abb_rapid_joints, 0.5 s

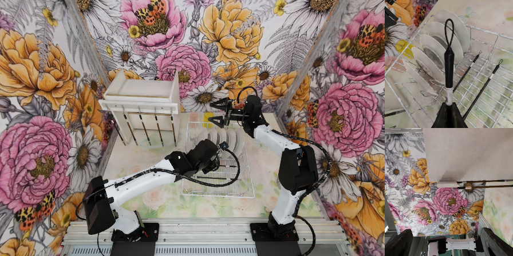R joints 14 108 85 22 -68 91, 435 -32 331, 14 99 -1, -3 0 -100, 87. L joints -59 84 72 -31 -16 12, 258 -28 235, 61 -46 -65, -77 -54 -34, 6. Camera -128 59 873, 65 0 -76, 0 -100 0
T_ROB_R: MoveAbsJ [14.3,107.7,85.1,22.5,-67.7,91.4], vmax, fine, tool0;
T_ROB_R: g_MoveTo 86.6;
T_ROB_L: MoveAbsJ [-58.6,83.6,72.3,-30.9,-15.9,12.2], vmax, fine, tool0;
T_ROB_L: g_MoveTo 5.9;

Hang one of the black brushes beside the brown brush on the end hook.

T_ROB_R: g_MoveTo 86.3;
T_ROB_L: MoveAbsJ [-48.4,67.9,50.3,-2.7,-18.8,12.6], vmax, fine, tool0;
T_ROB_L: g_MoveTo 0.0;
